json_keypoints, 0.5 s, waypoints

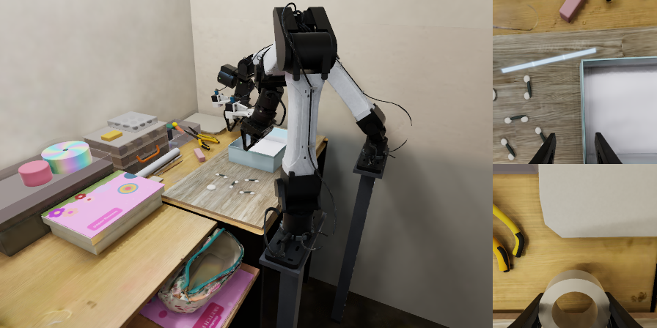R 511 -137 31, 27 4 -96, 21 -98 2, 59. L 283 47 85, 36 6 -93, 15 -99 -1, 42. Camera -251 718 489, 55 -68 -48, -77 -63 0
{"right": {"points": [478.2, -141.8, 146.0, 502.7, -98.3, 29.9, 519.0, -176.0, 31.4]}, "left": {"points": [239.9, 39.4, 196.7, 287.5, 16.3, 84.6, 278.4, 77.7, 85.3]}}

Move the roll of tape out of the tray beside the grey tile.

{"right": {"points": [483.1, -144.4, 151.6, 513.8, -118.8, 36.9, 522.2, -155.5, 37.2]}, "left": {"points": [240.1, 39.5, 196.8, 287.5, 16.4, 84.6, 278.5, 77.6, 85.3]}}
